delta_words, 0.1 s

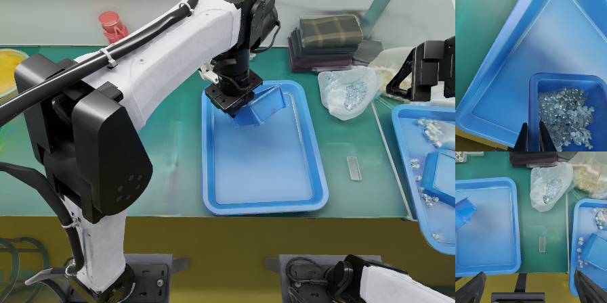R 283 250 212, 1 89 45, 100 0 -1, 92. L 17 429 294, 6 100 1, 75 -5 66, 11. Camera 557, 0 91 41, 100 0 0

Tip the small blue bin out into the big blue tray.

R right 0 L right 7 down 18 away 13 tipnear 4 ccw 10 tipright 2 close 11
